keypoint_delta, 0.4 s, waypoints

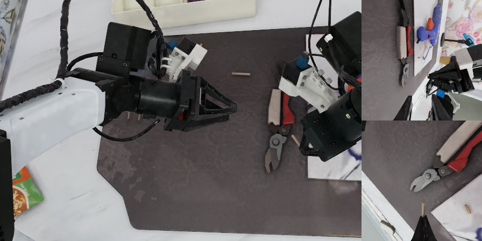R 80 645 224, -47 88 -7, 75 44 49, 3. L -42 617 285, 90 44 -6, 44 -90 -3, 26. Camera 719, -17 90 40, 98 18 0

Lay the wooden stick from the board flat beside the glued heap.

R476509491450458525441463510 L500500500502496500498504500
